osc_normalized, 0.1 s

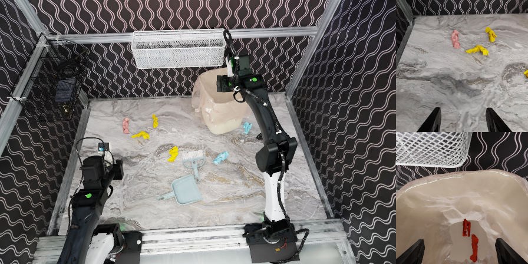R 564 -173 283, 73 16 -66, 14 -99 -9, 77. L 278 302 163, 81 0 -58, 0 -100 0, 51. Camera -137 -6 974, 55 -3 -83, -6 -100 0

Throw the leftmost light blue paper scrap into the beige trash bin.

[-0.044, 0.001, 0.019, 0.017, 0.020, -0.022, -0.70, 0.000, 0.000, 0.000, 0.000, 0.000, 0.000, -0.09]
